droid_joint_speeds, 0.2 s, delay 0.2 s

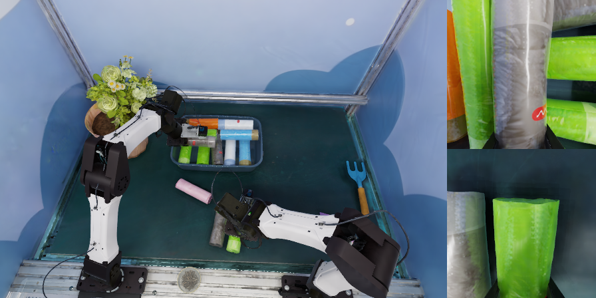R joints 59 88 44 -33 5 67, 164 -69 32, 21 15 -97, -16 -97 -19, 38. L joints -16 129 107 -50 10 75, 482 138 79, 27 -26 -93, -96 0 -28, 35. Camera -96 -42 870, 56 4 -82, 5 -100 -1

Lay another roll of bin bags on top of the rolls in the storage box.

[-0.64, 0.60, 1.59, -1.07, -0.10, -2.09, 0.71, 0.04, -0.19, 0.25, -0.51, 0.05, 0.08, 0.50]
